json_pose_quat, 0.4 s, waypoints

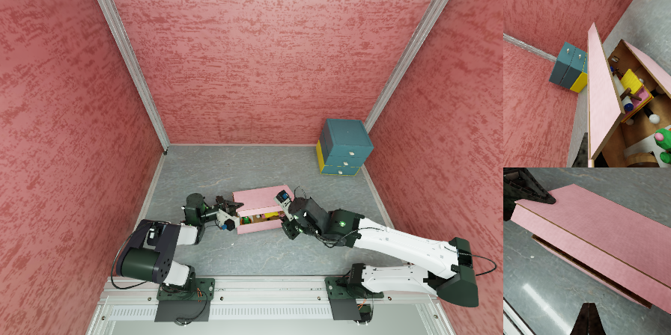R 189 -39 197, 51 44 -74, 65 -76 0, 0. L 267 113 150, 35 -93 -11, -47 -8 -88, 2. Camera -130 85 869, 64 -2 -77, -1 -100 2
{"right": {"position": [0.189, -0.039, 0.197], "rotation": [0.125, -0.875, -0.324, -0.337], "gripper": 0.000}, "left": {"position": [0.267, 0.113, 0.150], "rotation": [0.042, 0.306, -0.677, 0.668], "gripper": 0.002}}

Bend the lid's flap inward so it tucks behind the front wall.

{"left": {"position": [0.275, 0.114, 0.147], "rotation": [0.013, 0.316, -0.673, 0.668], "gripper": 0.000}}
